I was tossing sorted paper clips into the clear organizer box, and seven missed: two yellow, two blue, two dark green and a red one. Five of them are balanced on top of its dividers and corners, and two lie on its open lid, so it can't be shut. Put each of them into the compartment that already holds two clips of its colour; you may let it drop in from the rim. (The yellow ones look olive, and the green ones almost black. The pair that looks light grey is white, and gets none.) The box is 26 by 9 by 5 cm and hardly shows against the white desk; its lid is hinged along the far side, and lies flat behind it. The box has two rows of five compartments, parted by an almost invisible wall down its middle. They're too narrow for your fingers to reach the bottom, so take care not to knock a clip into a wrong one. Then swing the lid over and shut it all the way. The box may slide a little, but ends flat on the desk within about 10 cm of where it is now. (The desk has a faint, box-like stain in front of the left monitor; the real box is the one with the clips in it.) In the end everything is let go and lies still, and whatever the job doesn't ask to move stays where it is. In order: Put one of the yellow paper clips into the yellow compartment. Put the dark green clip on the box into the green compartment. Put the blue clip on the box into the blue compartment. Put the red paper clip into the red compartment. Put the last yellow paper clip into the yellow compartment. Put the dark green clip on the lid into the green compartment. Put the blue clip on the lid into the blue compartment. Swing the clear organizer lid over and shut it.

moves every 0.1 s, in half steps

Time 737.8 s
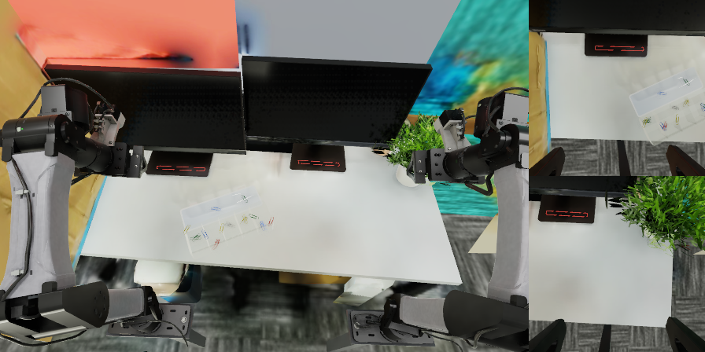C555 R596631345500588547600499501092 L419633349502588547600499498092

L514516495490506501460
L527532488482512504460
L540556481474514505460
L547574471470514507467
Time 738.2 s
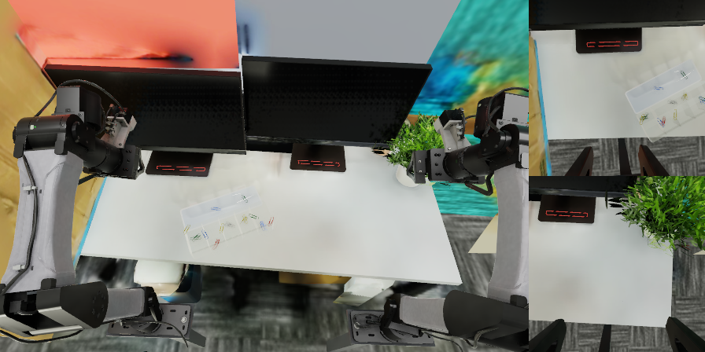C555 R596631345500588547600499501092 L424637348504591542600500491034

L544578465470510507478
L540574467476506507494
L537570472480506505500
L537570475484506507500
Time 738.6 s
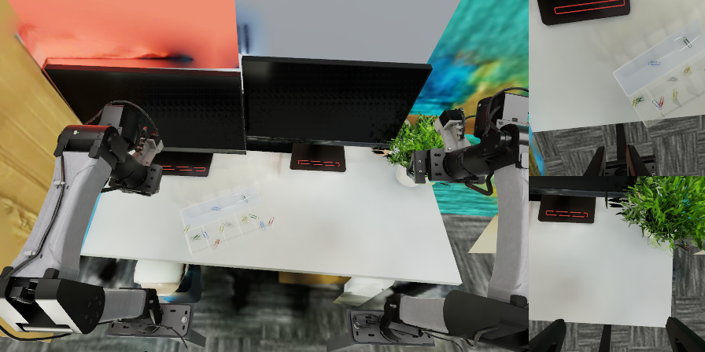C555 R596631345500588547600499501092 L432652343504597525599500483020

L523540486494502506500
L521540490494502506500
L521546493494502506500
L529566486489506505500
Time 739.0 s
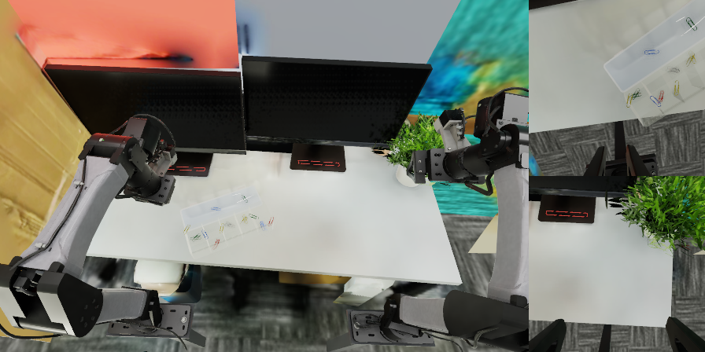C555 R596631345500588547600499501092 L437661341503598518598501478020

L520548489491504505500
L514546495491502505500
L511546500491502505500
L511554497489504505500
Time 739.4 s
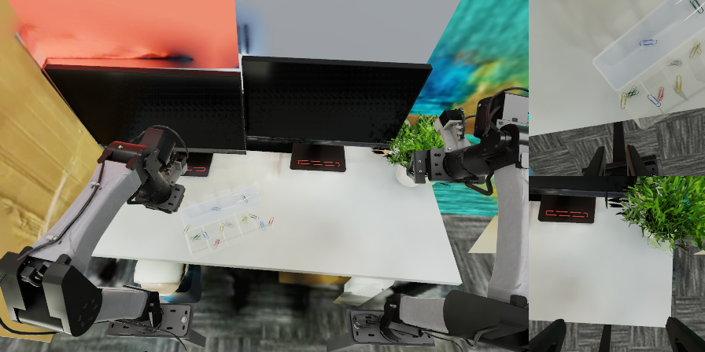C555 R596631345500588547600499501092 L441668339503599513597501475020

L510550496489504505500
L507540496491502505500
L504526496493502504500
L501524496491502505500
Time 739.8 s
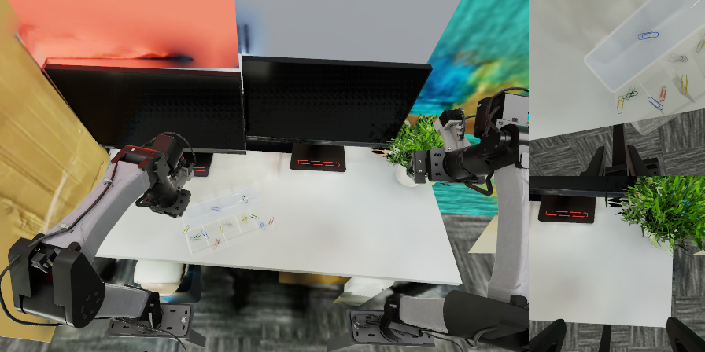C555 R596631345500588547600499501092 L442674339502600509596501473020

L501522496490504504500
L502526493487506504500
L502526490486506505500
L503526489486508505500
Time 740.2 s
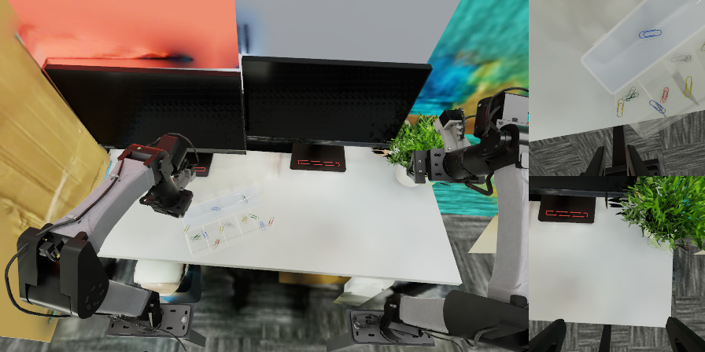C555 R596631345500588547600499501092 L442677340501600505596500472020

L502524487486510505500
L500518489489508505500
L500510489491506503500
L499506487494506503500
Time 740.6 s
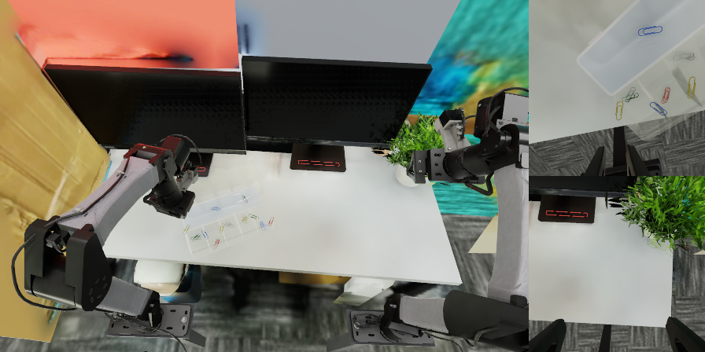C555 R596631345500588547600499501092 L443679340501600503595500470020

L499506487494504503500
L499506487494504503500
L499506487494504503500
L497504489494504503500
L497504491494502503500
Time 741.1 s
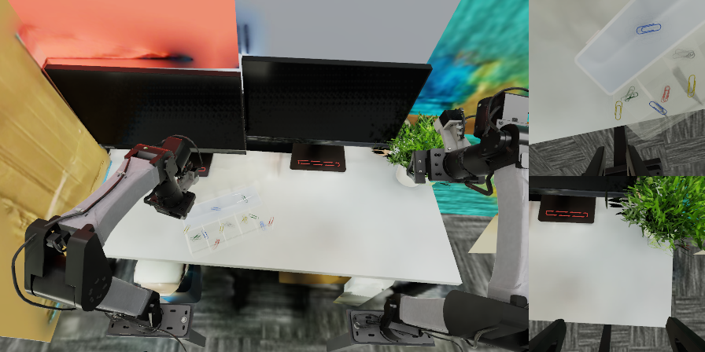C555 R596631345500588547600499501092 L443679340500600502595500469020

L497502491
L497502491
L497500491
L496500493
